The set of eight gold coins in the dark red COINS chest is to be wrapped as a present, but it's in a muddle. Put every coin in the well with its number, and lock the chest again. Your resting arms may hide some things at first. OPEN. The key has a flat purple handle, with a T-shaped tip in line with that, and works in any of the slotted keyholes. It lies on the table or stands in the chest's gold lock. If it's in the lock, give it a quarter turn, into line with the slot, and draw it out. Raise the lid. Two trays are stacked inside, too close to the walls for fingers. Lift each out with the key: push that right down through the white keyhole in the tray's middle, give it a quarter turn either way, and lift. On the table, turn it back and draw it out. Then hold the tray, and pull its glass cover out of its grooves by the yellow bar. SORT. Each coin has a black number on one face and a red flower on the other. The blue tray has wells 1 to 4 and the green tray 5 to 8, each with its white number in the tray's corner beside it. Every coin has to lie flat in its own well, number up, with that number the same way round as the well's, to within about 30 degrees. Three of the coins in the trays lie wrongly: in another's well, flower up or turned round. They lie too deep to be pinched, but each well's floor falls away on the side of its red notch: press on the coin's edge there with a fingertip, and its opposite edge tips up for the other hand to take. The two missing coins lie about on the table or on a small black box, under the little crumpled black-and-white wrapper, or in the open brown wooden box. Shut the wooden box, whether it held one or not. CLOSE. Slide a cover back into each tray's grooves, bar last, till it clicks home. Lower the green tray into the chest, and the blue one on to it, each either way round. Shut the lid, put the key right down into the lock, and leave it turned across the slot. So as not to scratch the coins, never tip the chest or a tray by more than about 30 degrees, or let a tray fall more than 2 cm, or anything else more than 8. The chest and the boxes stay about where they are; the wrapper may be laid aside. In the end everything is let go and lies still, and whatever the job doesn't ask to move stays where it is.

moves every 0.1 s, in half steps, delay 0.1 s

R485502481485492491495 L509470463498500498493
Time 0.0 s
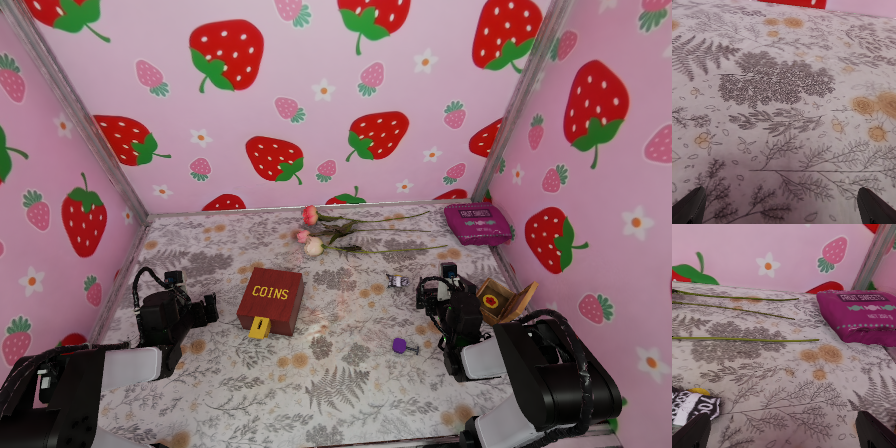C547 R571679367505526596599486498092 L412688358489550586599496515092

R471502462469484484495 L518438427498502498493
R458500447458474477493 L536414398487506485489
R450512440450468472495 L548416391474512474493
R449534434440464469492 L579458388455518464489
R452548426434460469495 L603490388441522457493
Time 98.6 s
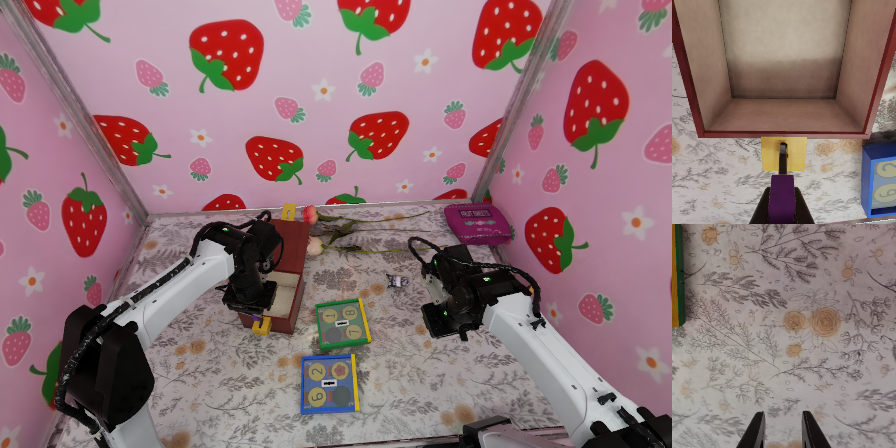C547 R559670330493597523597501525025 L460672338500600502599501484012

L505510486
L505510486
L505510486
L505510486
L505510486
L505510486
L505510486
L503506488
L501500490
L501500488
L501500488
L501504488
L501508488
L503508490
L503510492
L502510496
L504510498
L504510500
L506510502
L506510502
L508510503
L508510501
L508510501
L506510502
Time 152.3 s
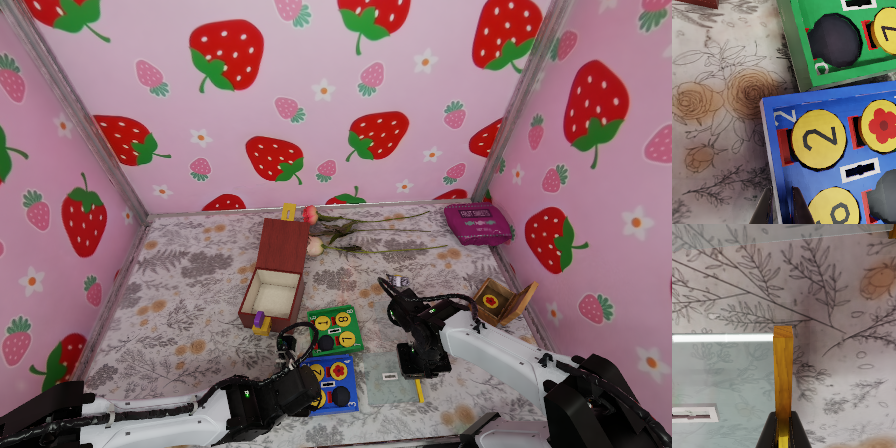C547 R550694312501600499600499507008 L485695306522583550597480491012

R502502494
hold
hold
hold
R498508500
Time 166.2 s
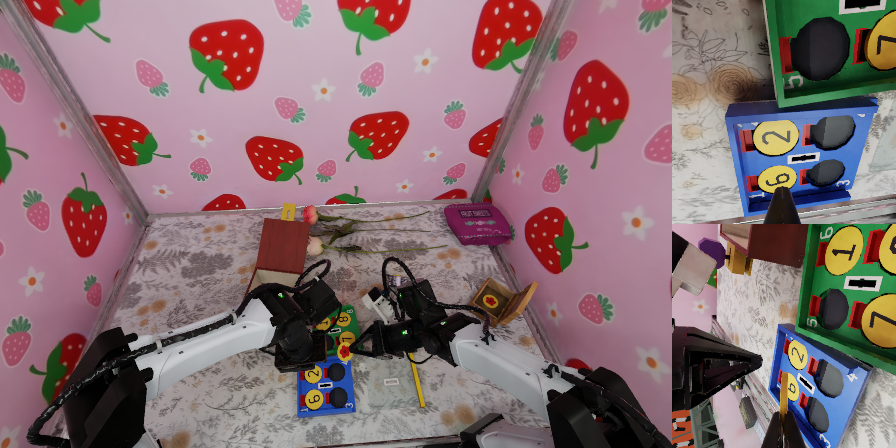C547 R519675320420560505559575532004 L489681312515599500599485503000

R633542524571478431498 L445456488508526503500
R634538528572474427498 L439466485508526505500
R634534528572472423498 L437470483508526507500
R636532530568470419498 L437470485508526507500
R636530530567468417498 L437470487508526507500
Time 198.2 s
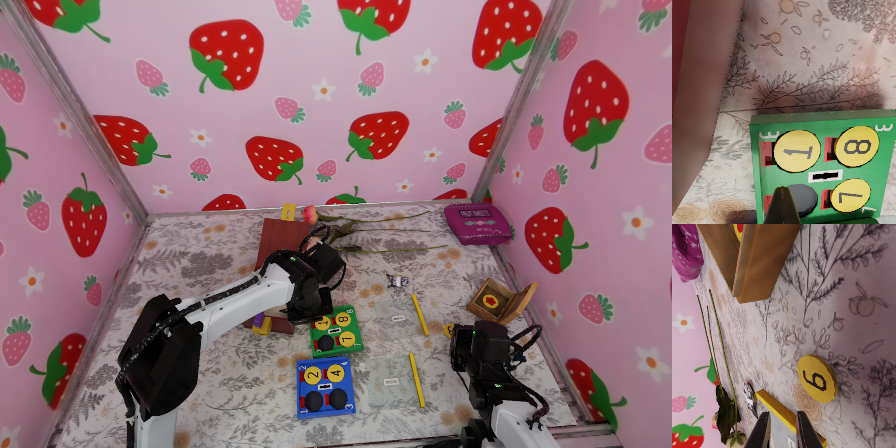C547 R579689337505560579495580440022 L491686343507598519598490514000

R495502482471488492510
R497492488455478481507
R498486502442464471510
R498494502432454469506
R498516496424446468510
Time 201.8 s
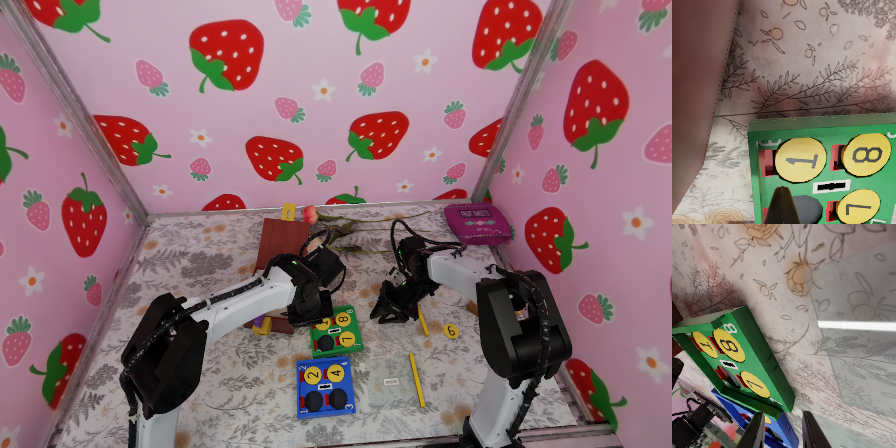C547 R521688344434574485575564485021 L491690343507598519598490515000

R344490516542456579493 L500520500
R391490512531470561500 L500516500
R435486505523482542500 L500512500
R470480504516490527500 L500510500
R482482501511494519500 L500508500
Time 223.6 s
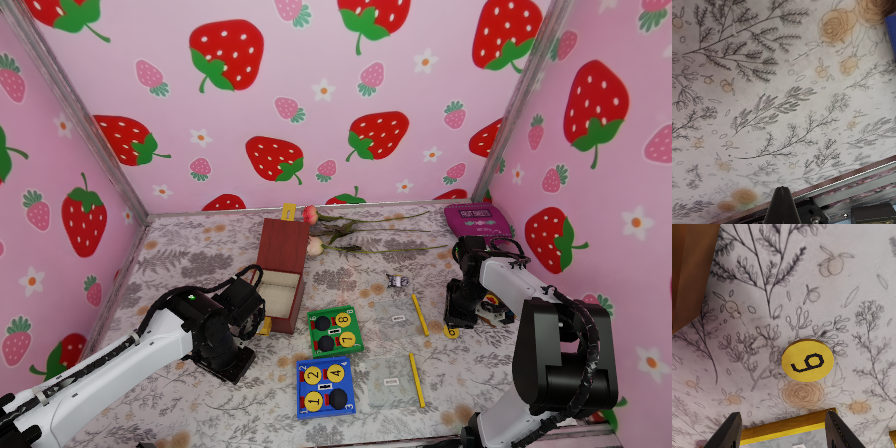C547 R578690347496600508470506405054 L452676306500600500589500455000

R511512463483508493500
R509512467484504495500
R504508476488502497500
R501506486494500500500
R498502494
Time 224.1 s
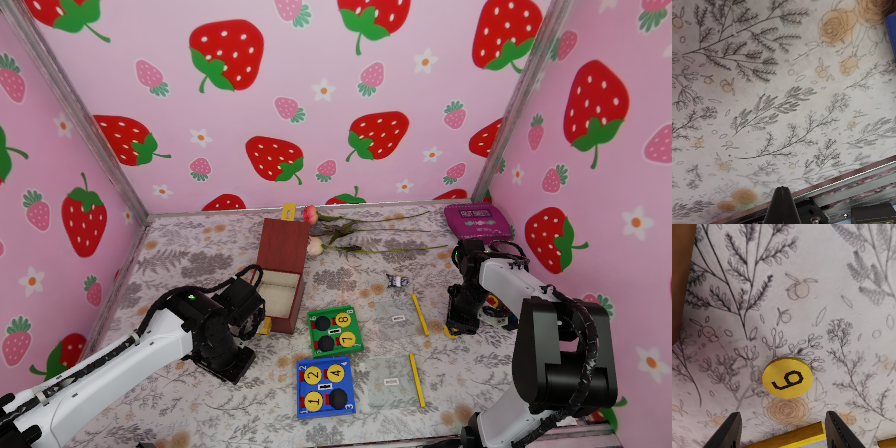C547 R580692342500600500466500406054 L452676306500600500589500455000

hold
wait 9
R500510502
R500522502
R500530500
R500532502
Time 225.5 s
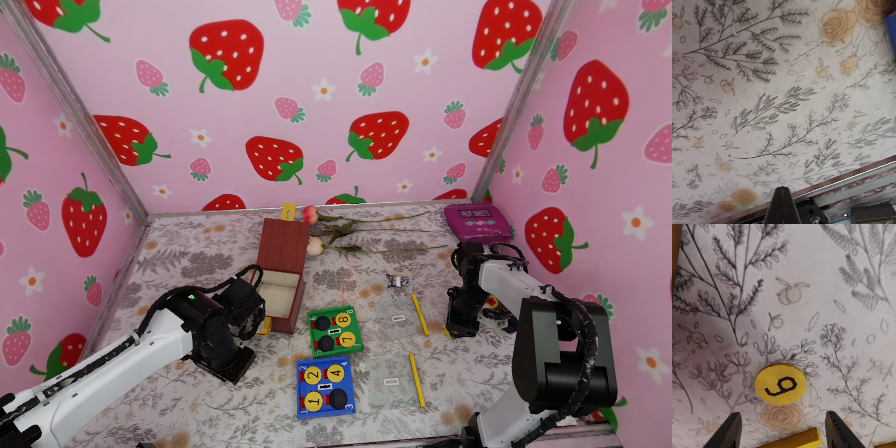C547 R579694341500600500466499406054 L452676306500600500589500455000

R500526506
R499522508
R499522508
R500524506
R500524506
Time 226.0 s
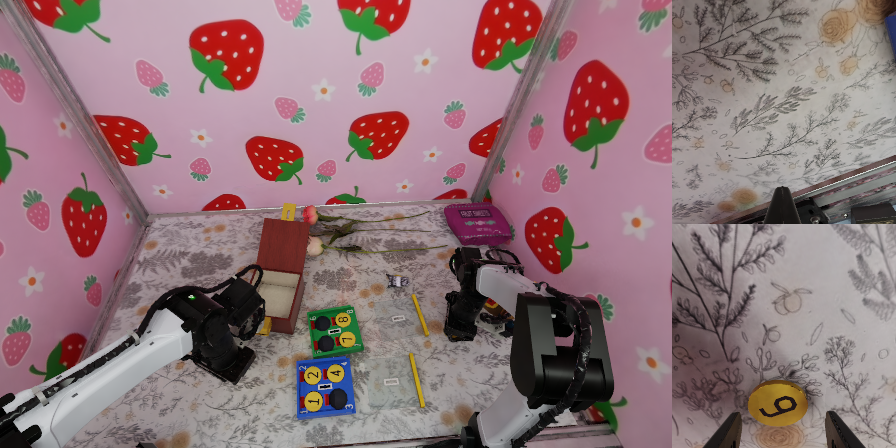C547 R579699341500600500466500406054 L452676306500600500589500455000

R500520506
R500514506
R500508506
R500506504
R500506502
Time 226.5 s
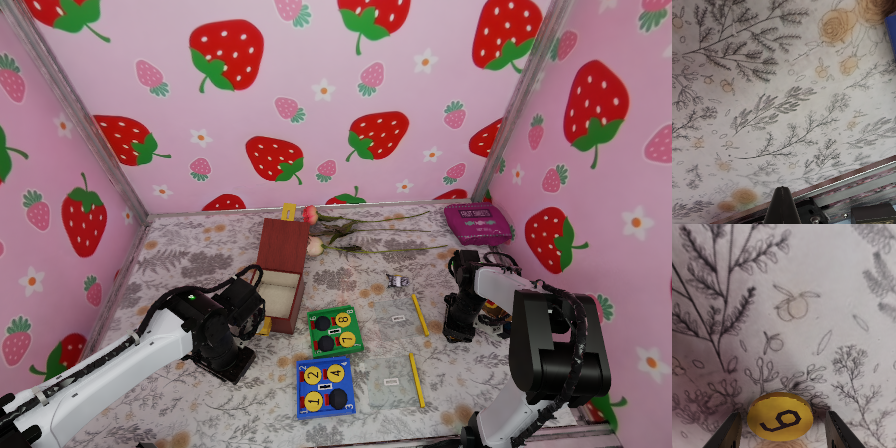C547 R579700342500600500466500406054 L452676306500600500589500455000

R500506502
R500504502
hold
hold
R500500500500500500460
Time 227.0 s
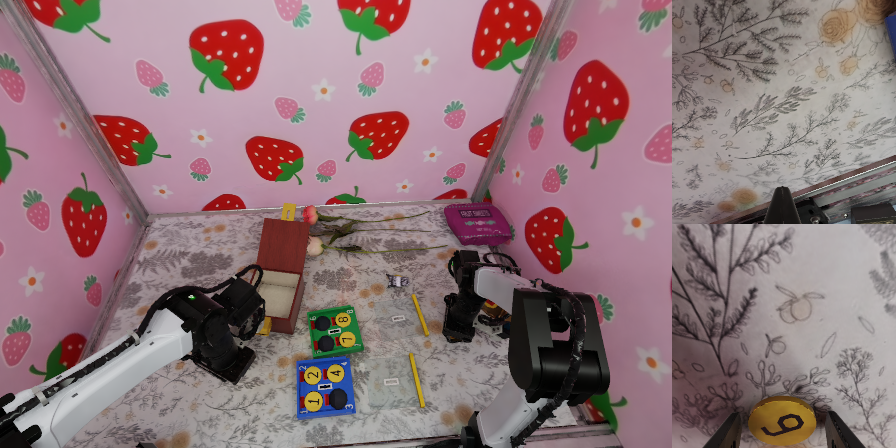C547 R580701342500600500466500406047 L452676306500600500589500455000

R500500500500500500460
R500500500500500500462
R500500500500498500462
R500500500500500500462
hold
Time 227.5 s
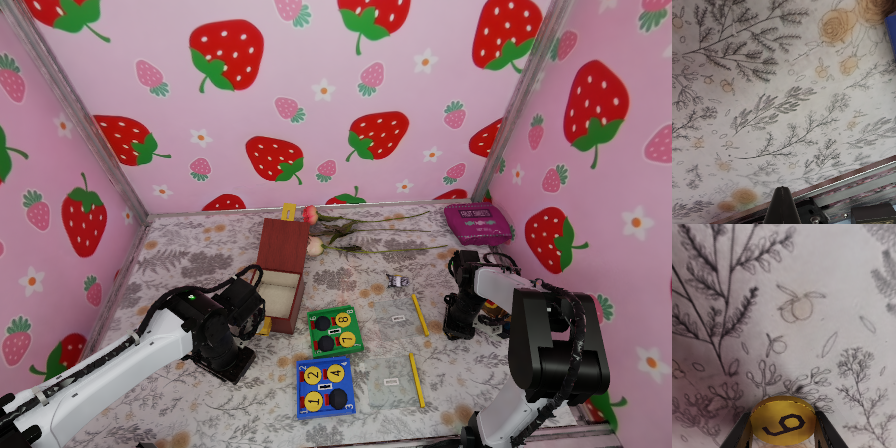C547 R580701342500600500466500406039 L452676306500600500589500455000

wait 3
R500482500
R500466500
R500450500
R500434504
R469422506504486500490
R437416505502472500490
R396436502500450500490
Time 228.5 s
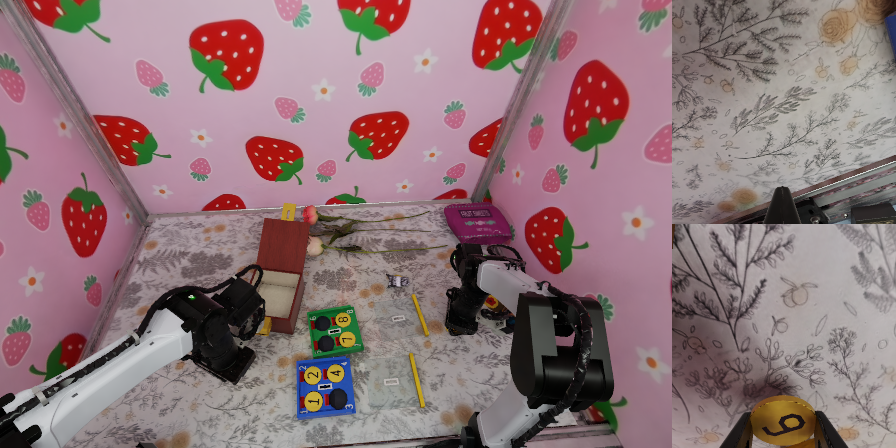C547 R575691343500600500473500404039 L452676306500600500589500455000

R370458500500434500490
R362476495500428500490
R364484500500426500490
R365488506500424500490
R363490510500422500490
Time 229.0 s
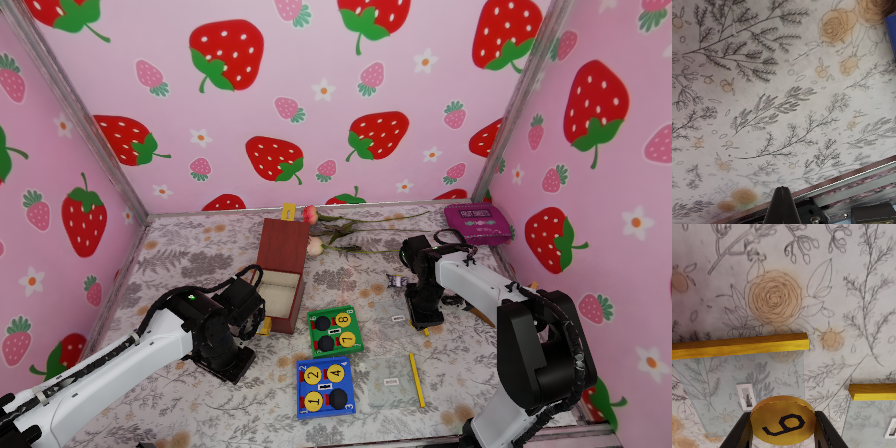C547 R549689343499600500517500401039 L452676306500600500589500455000

R363488508500422500490
R361488507500422500490
R361488505500420500490
R363488504500420500490
R363488502500420500490
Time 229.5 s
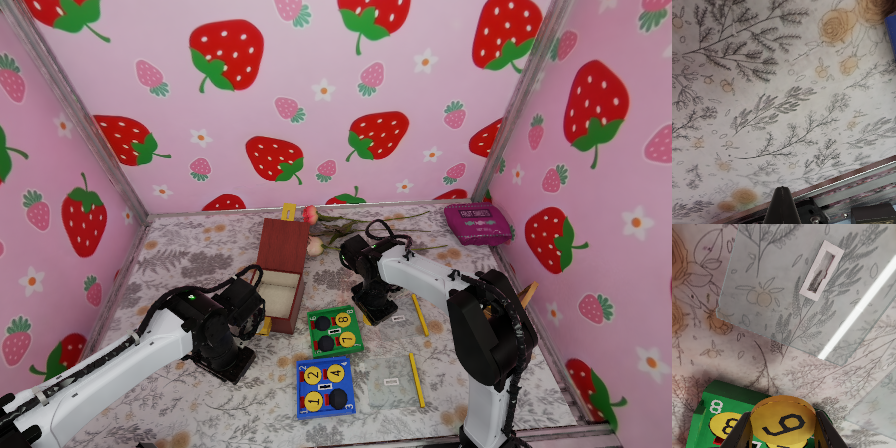C547 R520689345499600500563500422039 L452676306500600500589500455000

R364488500500418500490
R378506497500418500490
R392526494498416498490
R436522491498440498490
R466508493498462498490
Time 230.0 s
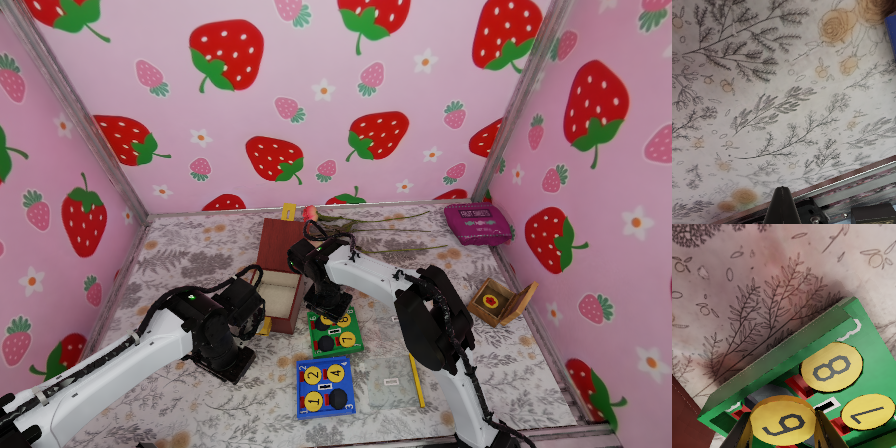C547 R496694345500600498593499463039 L452676306500600500589500455000

R488490495500482500490
R490482499502490502490
R490484499502494502490
R490486499
R490486499
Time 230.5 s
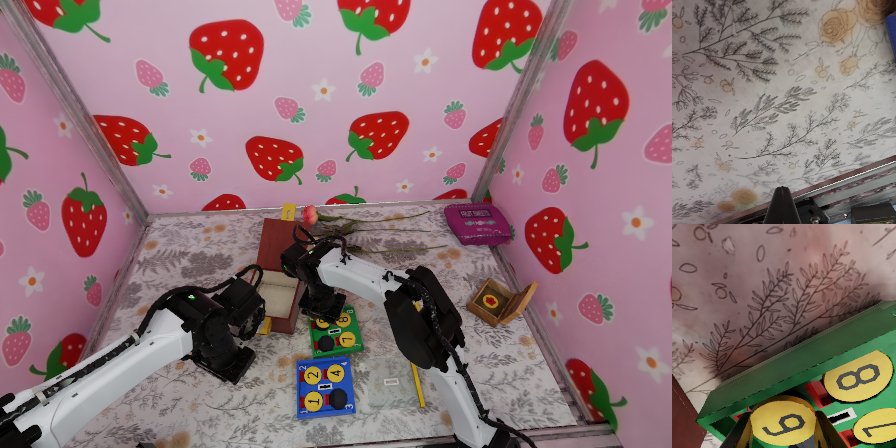C547 R496694345500600498595499467039 L452676306500600500589500455000

R492490497
R496496496
R498498496
hold
hold
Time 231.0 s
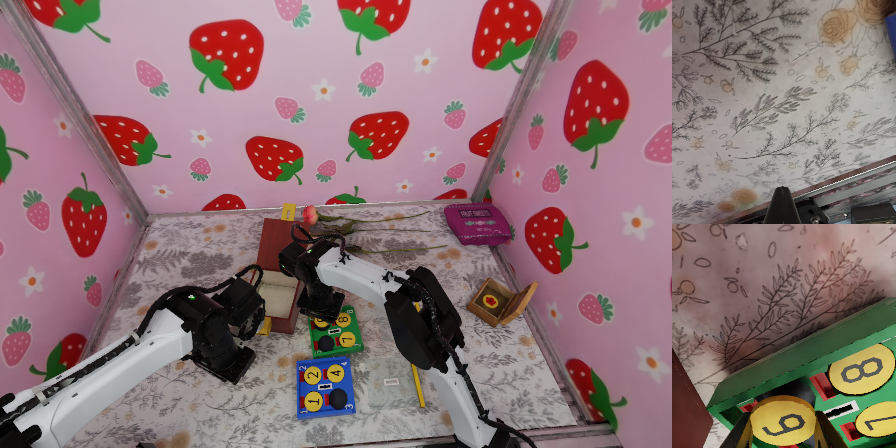C547 R495693345500600498595500469039 L452676306500600500589500455000

hold
R498500496
R498502494502504500490
R498508494
R500514496
R502516500
R502514502
R500508502
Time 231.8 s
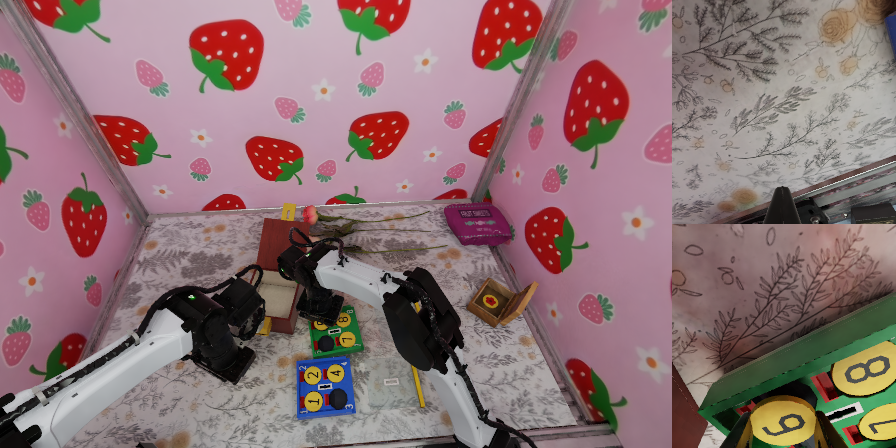C547 R495695343500600498595499469039 L452676306500600500589500455000

R500506504
R500502504
hold
hold
hold
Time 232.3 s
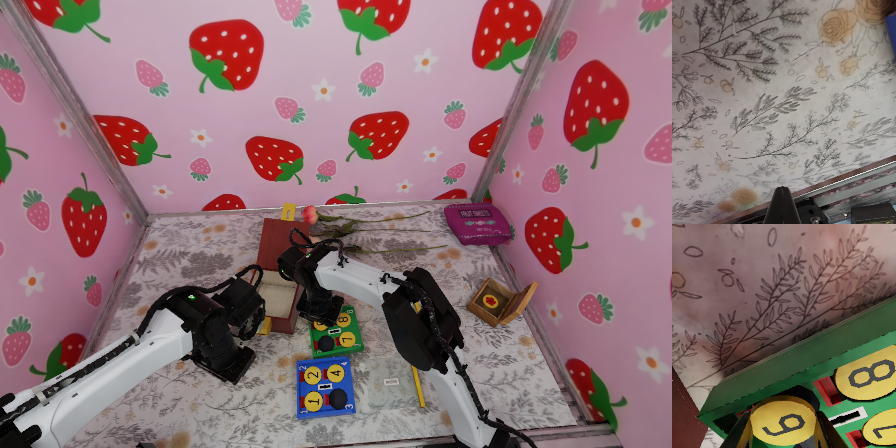C547 R495695344500600499595500468039 L452676306500600500589500455000

hold
hold
hold
hold
hold
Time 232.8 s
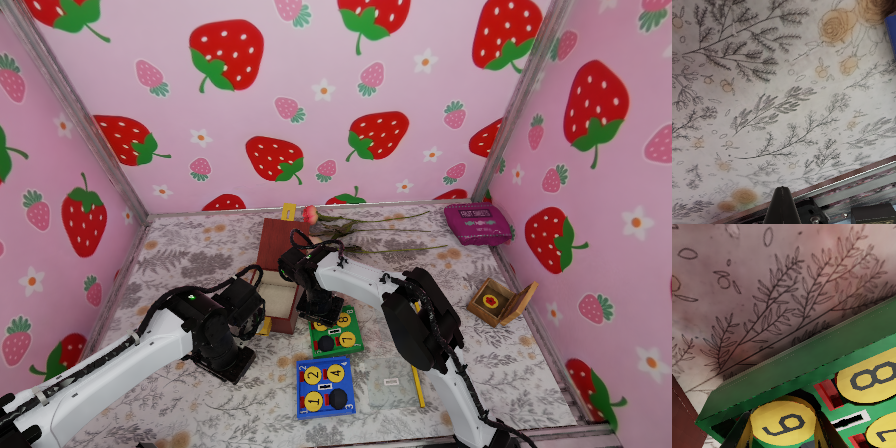C547 R495696344500600499594499467039 L452676306500600500589500455000

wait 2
R502498500
R504496502
R504496502
R504494504
R504494504
R504496504
R504496504
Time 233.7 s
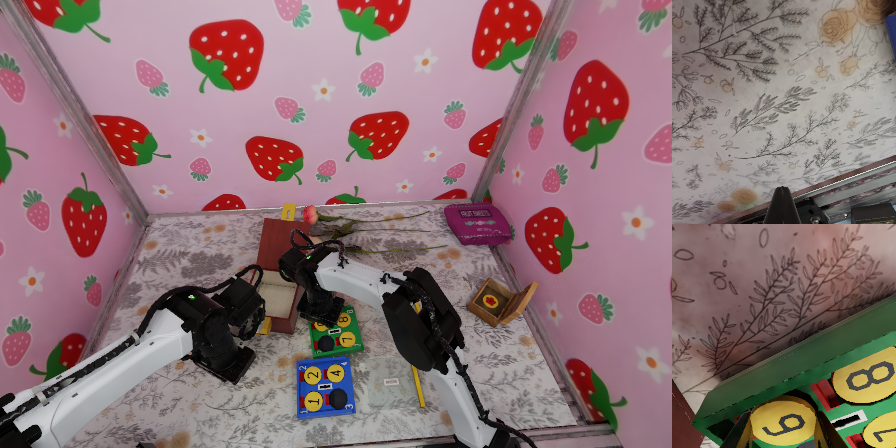C547 R495696343500600499594499467039 L452676306500600500589500455000

R504498504
R502496504
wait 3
R500498502500498502514
R498500500500498502507
R498500500500498502506
R500502500
